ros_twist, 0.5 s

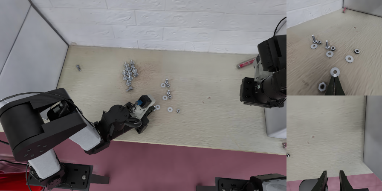R 261 -271 149, 24 -3 -97, -11 -99 1, 23. L 250 19 23, 61 -69 -39, -75 -66 0, 3. Camera -4 1 703, 41 7 -91, 9 -100 -4

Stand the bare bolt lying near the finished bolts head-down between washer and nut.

right_twist: {linear: {x: 0.000, y: 0.000, z: 0.000}, angular: {x: 0.00, y: 0.00, z: 0.00}}
right_gripper: {position: 0.022}
left_twist: {linear: {x: 0.012, y: -0.015, z: 0.057}, angular: {x: -0.07, y: -0.06, z: -0.01}}
left_gripper: {position: 0.028}
